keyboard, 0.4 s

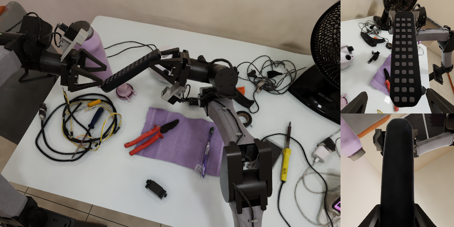R -42 472 403, -97 -22 9, 2 -44 -90, 45. L -194 509 391, 95 30 -4, 10 -44 -89, 87. Camera 772, 0 89 46, 100 0 0

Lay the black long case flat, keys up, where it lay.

R> x45
